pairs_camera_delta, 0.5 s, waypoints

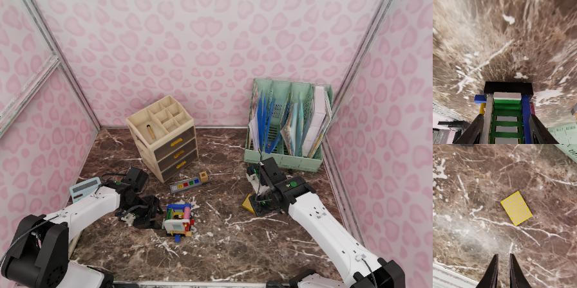R 145 198 793, -12 35 93, 91 -33 25, 16. L -208 273 865, 43 58 69, 1 -77 64, 53. Camera 912, -1 -63 -77

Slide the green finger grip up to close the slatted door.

R: position x=+0 y=-1 z=+1 rotation rx=+0.3 ry=+0.2 rz=+0.1 grip=+1 | L: position x=+13 y=+17 z=+24 rotation rx=+0.7 ry=+0.8 rz=+0.8
